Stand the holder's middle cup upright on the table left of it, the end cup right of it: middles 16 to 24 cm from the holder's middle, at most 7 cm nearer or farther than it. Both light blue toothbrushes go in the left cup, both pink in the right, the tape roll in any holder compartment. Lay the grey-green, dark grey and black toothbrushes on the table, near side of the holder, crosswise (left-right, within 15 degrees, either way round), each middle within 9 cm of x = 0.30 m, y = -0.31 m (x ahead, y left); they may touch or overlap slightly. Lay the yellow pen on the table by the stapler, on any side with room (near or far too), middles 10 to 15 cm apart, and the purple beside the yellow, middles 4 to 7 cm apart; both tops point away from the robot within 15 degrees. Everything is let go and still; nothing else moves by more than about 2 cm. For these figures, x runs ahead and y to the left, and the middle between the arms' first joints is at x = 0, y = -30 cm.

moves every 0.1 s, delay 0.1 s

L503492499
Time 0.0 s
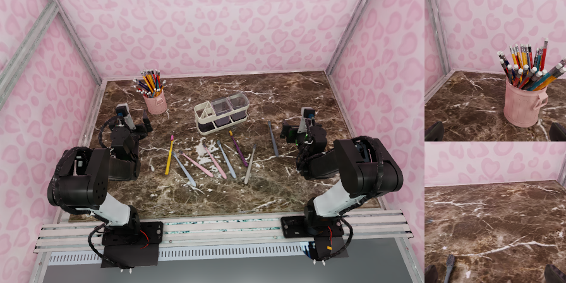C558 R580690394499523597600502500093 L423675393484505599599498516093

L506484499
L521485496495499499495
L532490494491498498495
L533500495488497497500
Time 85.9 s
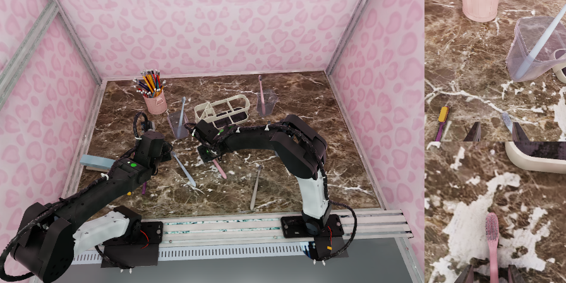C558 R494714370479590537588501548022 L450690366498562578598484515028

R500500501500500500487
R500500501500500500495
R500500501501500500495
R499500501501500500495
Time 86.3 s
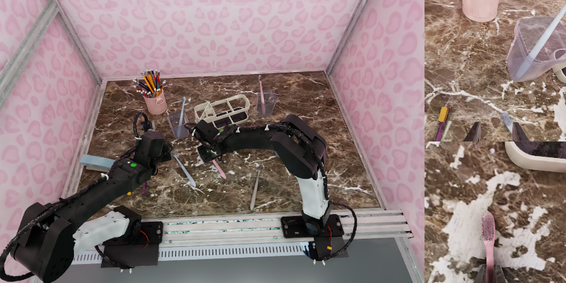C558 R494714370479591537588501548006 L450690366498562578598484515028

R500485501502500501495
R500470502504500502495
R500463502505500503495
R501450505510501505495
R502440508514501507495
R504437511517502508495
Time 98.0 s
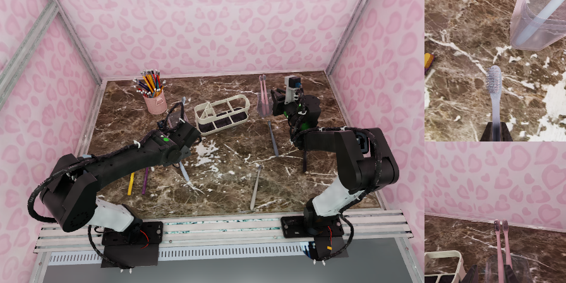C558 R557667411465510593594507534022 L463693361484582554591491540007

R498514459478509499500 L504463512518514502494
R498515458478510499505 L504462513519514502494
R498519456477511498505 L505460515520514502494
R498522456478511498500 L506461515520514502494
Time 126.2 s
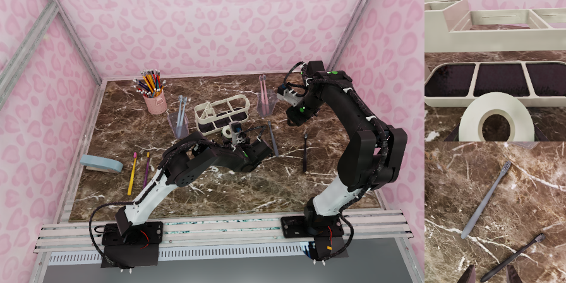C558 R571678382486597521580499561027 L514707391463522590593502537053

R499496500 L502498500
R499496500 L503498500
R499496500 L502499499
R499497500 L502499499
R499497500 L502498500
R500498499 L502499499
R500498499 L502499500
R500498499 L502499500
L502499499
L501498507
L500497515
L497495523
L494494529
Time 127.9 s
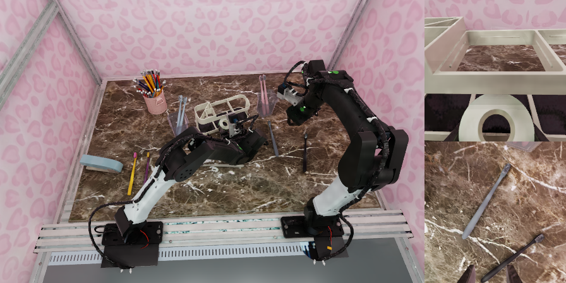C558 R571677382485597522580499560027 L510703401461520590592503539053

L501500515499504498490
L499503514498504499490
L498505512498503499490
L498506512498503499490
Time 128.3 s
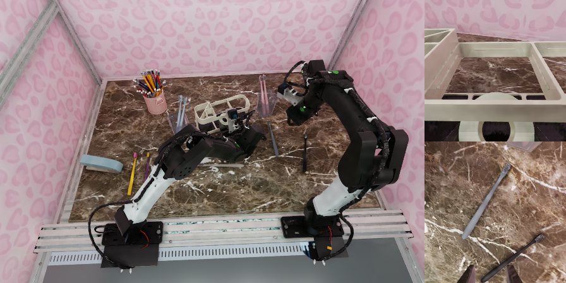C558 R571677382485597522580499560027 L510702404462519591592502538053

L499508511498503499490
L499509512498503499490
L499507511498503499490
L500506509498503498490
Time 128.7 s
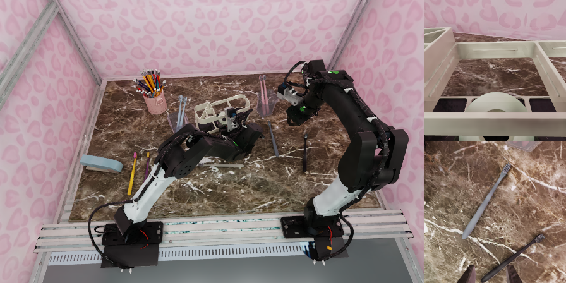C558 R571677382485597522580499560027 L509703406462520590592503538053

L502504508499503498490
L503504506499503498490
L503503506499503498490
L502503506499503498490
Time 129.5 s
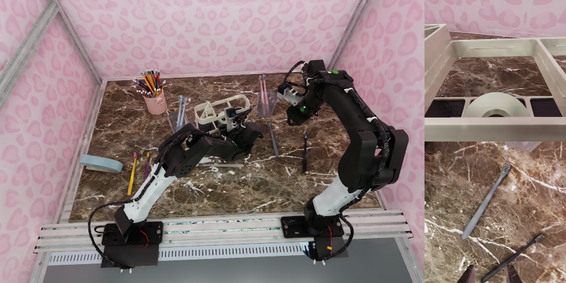C558 R571677382485597522580499560027 L509704407463520591593503537053

L501503505499502498490
L501502505499502498490
L501502505499502498490
L502502505499502498490
L501502506499502498490
L501502506499502498490
L501502505499502498490
L501502505499502498490
L501502506499502498490
L501502506499502498490
L501502505499502498490
L501502506499502498490
L501502506499502498490
L502502505499502498490
L501502505499502498490
L501502506499502498490
L501502506499502498490
L501502505499502498490
L501503507499502498490
L500505509499502498490
L500504509499502498490
L501503509499502497490
L502501507499503497516
L503500507499503497516
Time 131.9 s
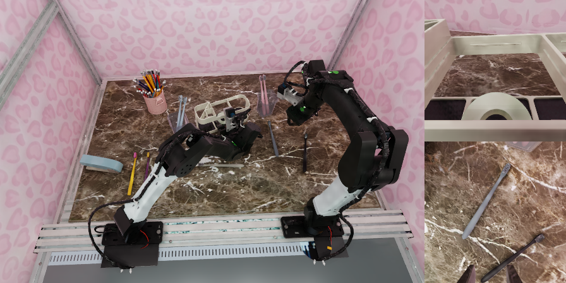C558 R571677382485597522580499560027 L508705407462520590592504538053

L507498495499503497514
L511495484499503497500
L514492473499503498500
L515489466500502498500
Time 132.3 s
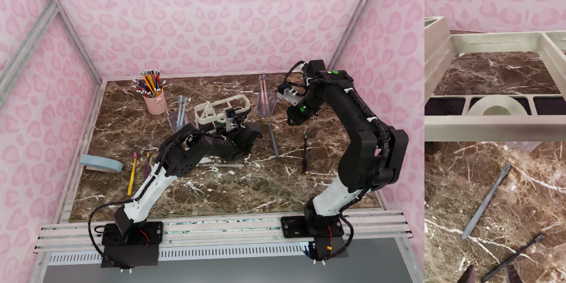C558 R571677382485597522580499560027 L509706405463521590593504537067

L514484463
L509480465501500497500
L493474468501499496500
L479470469501498496500
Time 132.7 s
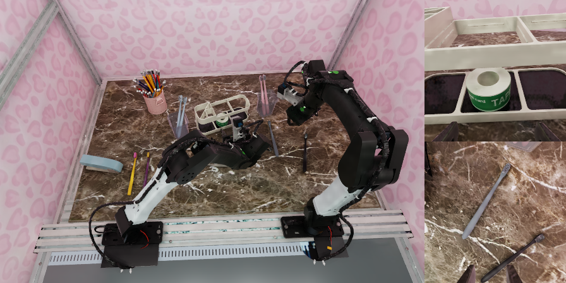C558 R571677382485597522580499560027 L515705394465521591594505534067

R498495500 L466468473500498497493
R497489501 L462469477501498497493
R496483502 L459472480501499497500
R498484503 L471479487
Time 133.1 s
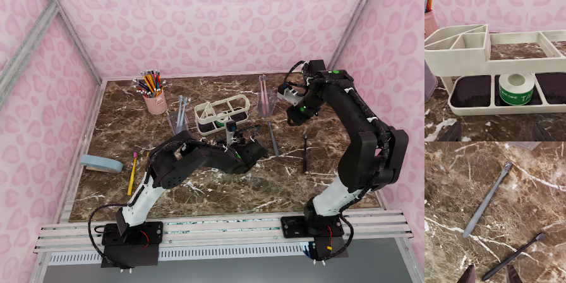C558 R571676382485597521580499560027 L507698385465521591593505535061

R493494504500504500505 L472479489501500496495
R488505504499506500505 L470477489501500496495
R483509506499509500500 L462475486501500497500
R487510506499508500500 L472477491501500496500
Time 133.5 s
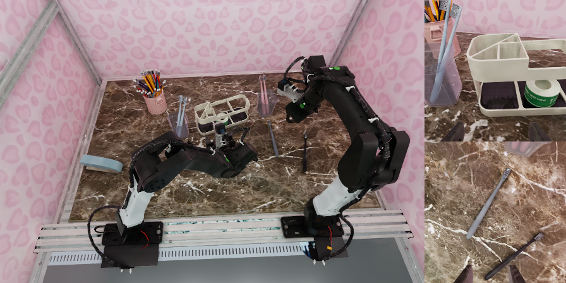C558 R567673383485596523582499558031 L495692379464521591593505535056

R491518507499510499505 L471479493501500496494
R494525507500512499505 L467481492500500497494
R493531508500514499500 L458481489
R494523509501511499500 L471483493
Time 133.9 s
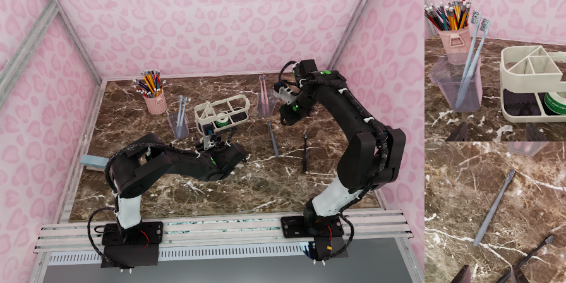C558 R565678382486597522586500551035 L487688376464520591593504536051

R496519512503512499500 L471485495500501497494
R496522512503513499500 L468488495499502498494
R496529509502514499500 L458488493
R497522508502511499500 L472487496499502497500
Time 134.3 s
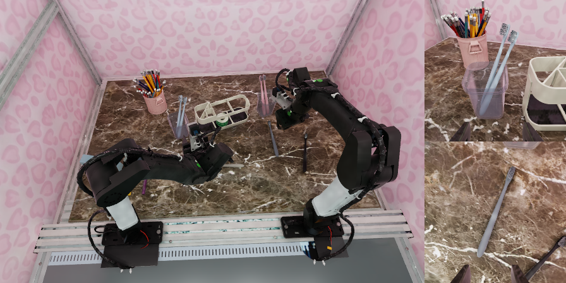C558 R563686382488596524591501540035 L473683372462520590592504538046

R498521510503511499500 L474489500499503497494
R498521511503512499500 L470494502498504498494
R498527509502513499500 L459495501498503498500
R498521508502511499500 L473493502499504497500
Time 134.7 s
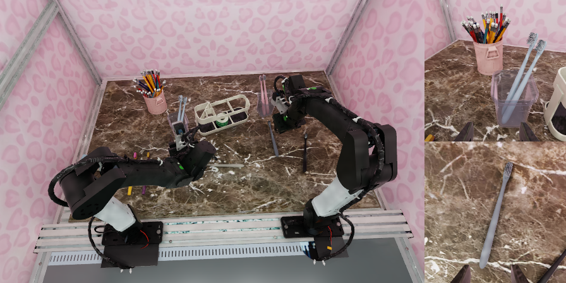C558 R563692383490596525595501531035 L461680371460520589592504540040

R499521509502510499500 L477494506500505497494
R499520510503510499500 L474500510499506498494
R499524508502511499500 L464502512499505498500
R499520507502509498500 L477498510500506497500
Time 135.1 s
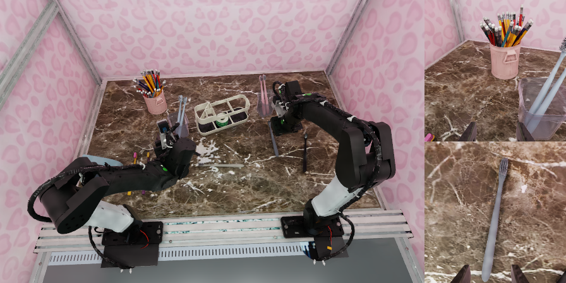C558 R562697383492596527597502523035 L452680372459521589591504541035

R499517507502508498500 L483499512501508497495
R500514508503508498500 L484504513502509497495
R500515507502508498500 L479507512501507497500
R500516505501507498500 L484504511502508497500
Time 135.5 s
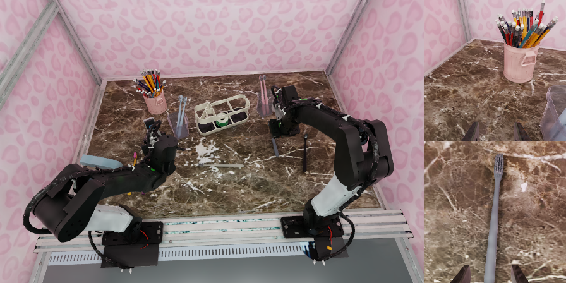C558 R562701384493596528599502516035 L441682375458523588591505542031

R500513505501505498500 L495500510503508497500
R500511505501504498500 L500503507503508497500
R500509505501504498500 L502507506503508497500
R500510504501503498500 L501509504502507498500
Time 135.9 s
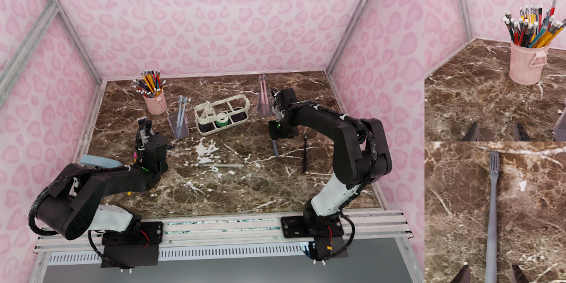C558 R562704384494596529599502511035 L436684377460523589591504540031

R500510503500503498500 L500506504503506497500
R500510503500502497500 L502503504504505497500
R500509503500502497500 L501502503504505497500
R500509503500502497500 L500503503503505497500
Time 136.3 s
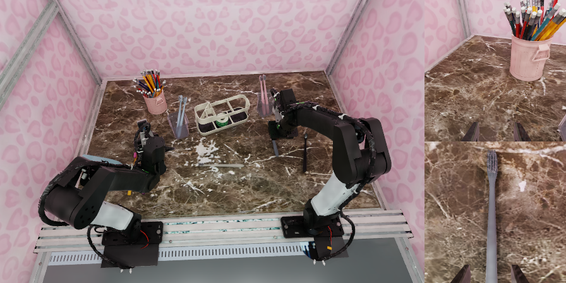C558 R562705384495596529600503509035 L435688378461524589592504539031

R501509502500503498500 L500502502503504497500
R501509502500502498500 L502499502503504498500
R501508502500502497500 L503498501503505498500
R501507503 L503497500503505498500
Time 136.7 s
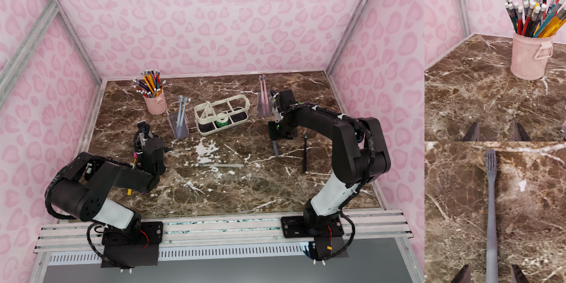C558 R562706384495596529600503508035 L434689378461523589592503539031

R501506503 L503498500502504498500
R500506503 L503498500502504498500
R500506503 L503498500502504498500
R500506503 L503498501502504498500
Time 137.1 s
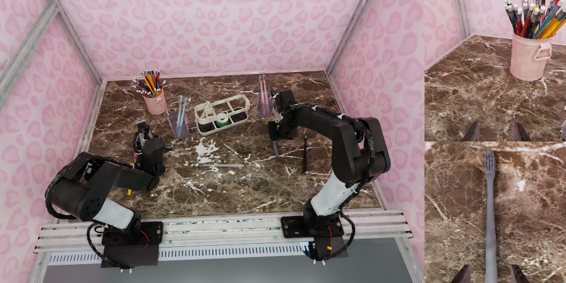C558 R562706384495596529600503507035 L434689378462523589592503539031

R500506503 L503498500502504498500
R500506503 L503499500501504498500
R500504502 L503498500501504498500
R501502502 L503498500501504498500
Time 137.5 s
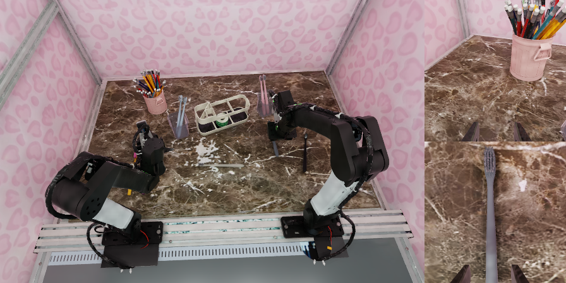C558 R562707384497596529600501507035 L434689378462523590592503539031

L503499500501504498500
L503498500501504498500
L503498500501504498500
L503498500501504498500
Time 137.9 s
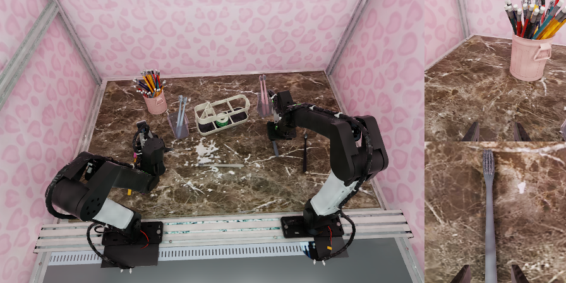C558 R562707385498596529600500507035 L434689378462523590592503539031

L503498500501504498500
L503498500501504498500
L502498500501503499500
hold
hold
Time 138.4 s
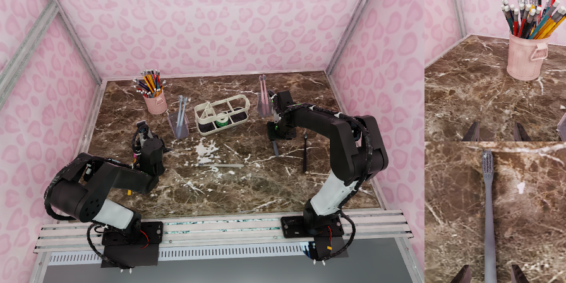C558 R562707385498596529600500507035 L435689379464523590593502537031

hold
hold
hold
L500498500
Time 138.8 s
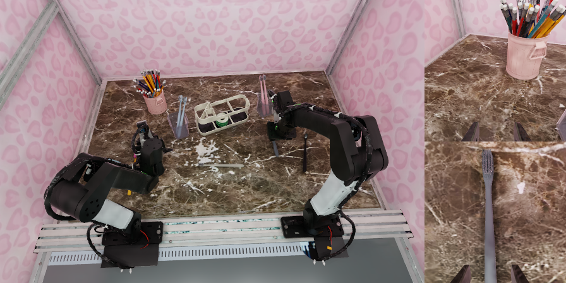C558 R562707385498596529600500507035 L435689379465523591593502536031

L500498500
hold
hold
hold
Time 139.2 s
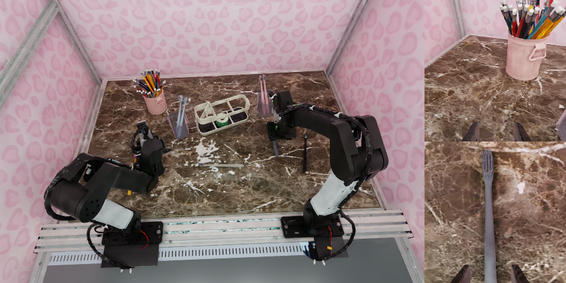C558 R562707385498596529600500507035 L435689379465523591593502536031

R499502501
R498505502
R496507503500499500500
R497507502
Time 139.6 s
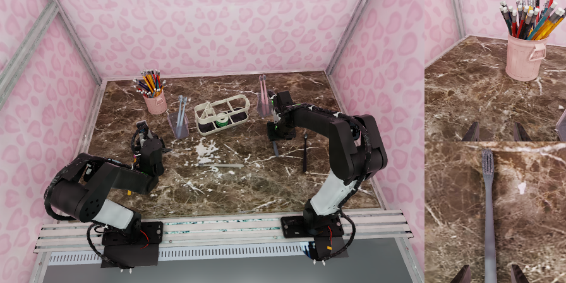C558 R562708385498596529600500507035 L435689379465522591593501536031

R498508501
R499508501
R499509501
R499508502
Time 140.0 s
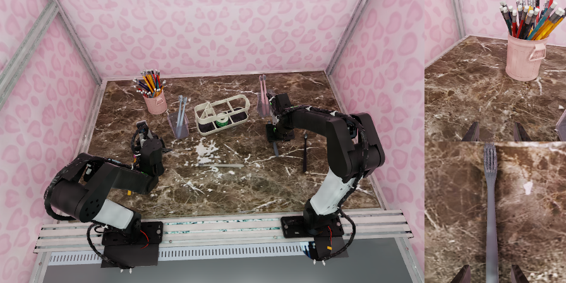C558 R562711385498596529600500507035 L435689379465522591593501536031

R499508502
R499508502
R499508502
R500509501
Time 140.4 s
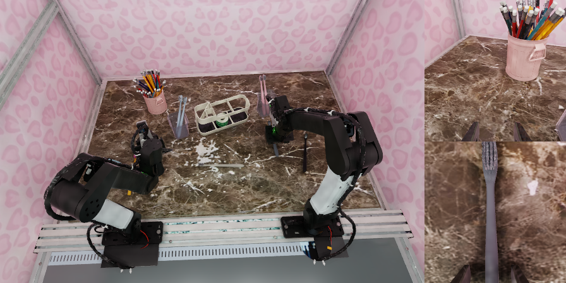C558 R561714385498596529600500507035 L435689379465522591593501536031

R500500500
R500500500
hold
hold
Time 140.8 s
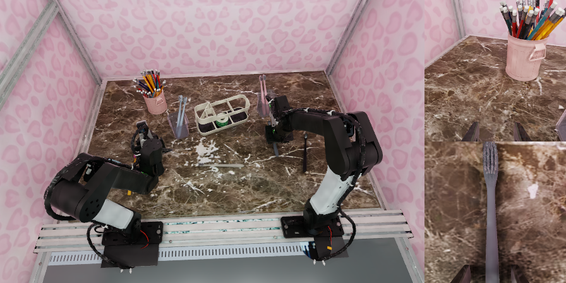C558 R561714386498595530600500507035 L435689379465522591593501536031

R500500499500500500464
R500500499500500500464
R500500499499500500484
R500500499499500500491
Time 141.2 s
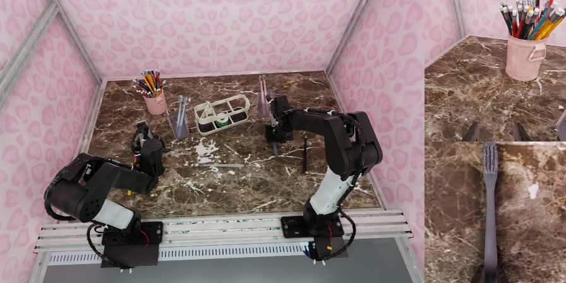C558 R561714386498595530600500507010 L435689379465522591593501536031

R500500499500500500491
R500500499499500500491
R499489498
R498479497
R493475489500493500491
R487472484501487500491
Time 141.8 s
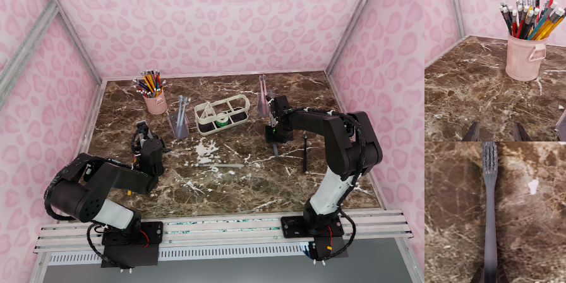C558 R561713385498596528600500508010 L435689379465522591593501536031

R481474477502480501491
R477481470501475501491
R476488465499473501491
R475490466500471501491
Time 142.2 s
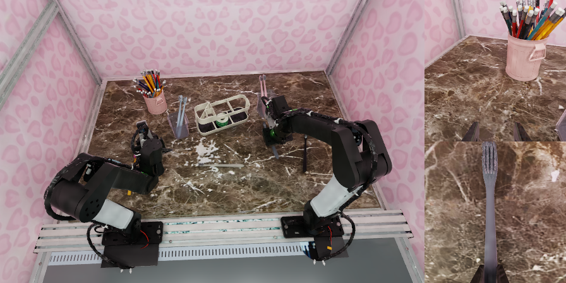C558 R556707377494596528596498527010 L435689379465522591593501536031

R472489470500471502491
R469489472501471502491
R465489476501471502491
R464490479500471502491
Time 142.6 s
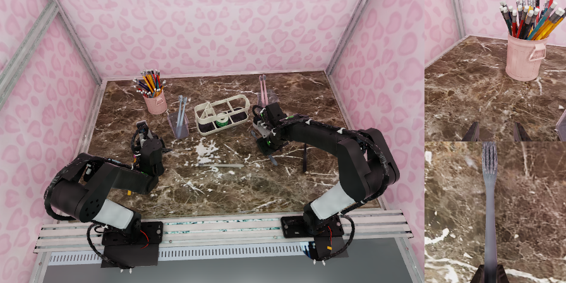C558 R547706368486596525585498553010 L435689379465522591593501536031

R462490484500471502491
R461489490500472503491
R458488498501471503491
R457489502500471503491
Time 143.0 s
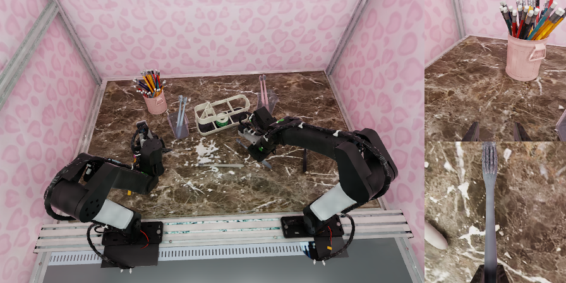C558 R537705364481596520570498572010 L435689379465522591593501536031

R457490503500471503491
R457491503499471503491
R458493503499470503491
R458496503499470502491
